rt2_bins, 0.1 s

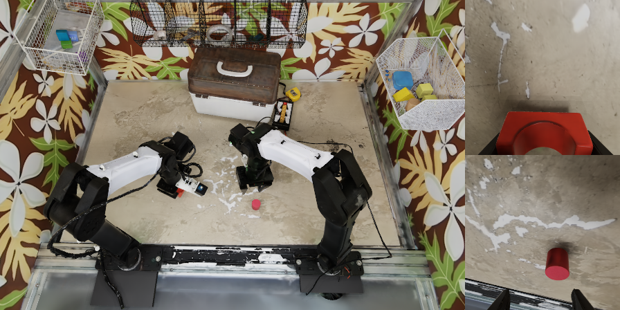R 205 -70 82, -22 8 -97, 21 -97 -13, 52. L 232 175 38, 4 -3 -100, -91 41 -5, 60. Camera -134 -34 925, 48 3 -87, 2 -100 -2

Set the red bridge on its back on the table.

0 128 129 126 123 130 133 113 128 128 126 128 128 128 205
